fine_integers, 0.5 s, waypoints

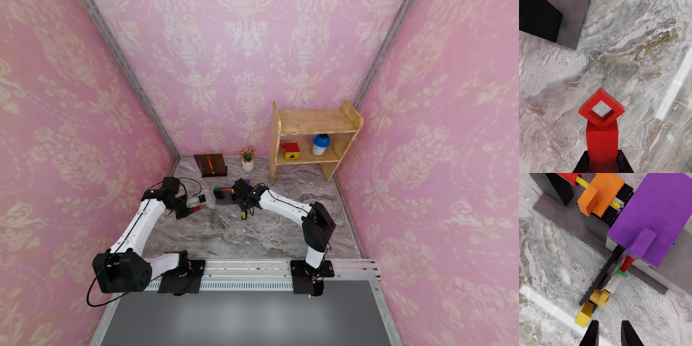R 289 17 144, 41 24 -88, 56 -83 4, 19. L 236 286 150, 23 -19 -95, -91 -38 -15, 20. Camera -111 -54 898, 62 0 -79, 0 -100 0
28861,1747,14428,-28116,-8836,-7204,1854,23643,28561,14986,25426,-17409,4706,1952

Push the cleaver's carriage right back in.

23998,2284,14809,-28984,-3177,-9760,2963,30495,27502,18889,26657,-13038,8887,614
